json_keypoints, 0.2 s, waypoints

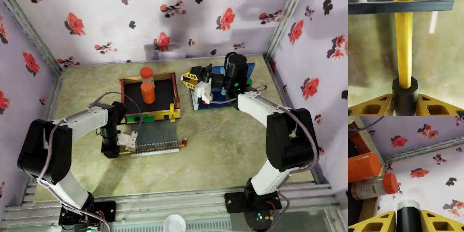R 401 -88 259, 29 95 -7, 26 -1 96, 19. L 220 225 25, -21 11 -97, -98 -5 21, 18. Camera -117 -19 841, 52 -2 -85, -7 -100 -2
{"right": {"points": [366.0, -202.8, 267.7, 395.5, -88.1, 240.4, 405.8, -88.4, 277.9]}, "left": {"points": [245.7, 210.9, 141.5, 201.8, 223.6, 28.9, 238.8, 225.7, 21.1]}}

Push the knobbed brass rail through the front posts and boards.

{"right": {"points": [367.3, -203.4, 267.1, 397.6, -88.4, 246.1, 404.6, -88.7, 271.8]}, "left": {"points": [248.5, 210.9, 142.3, 213.2, 223.0, 27.8, 232.7, 224.2, 23.7]}}
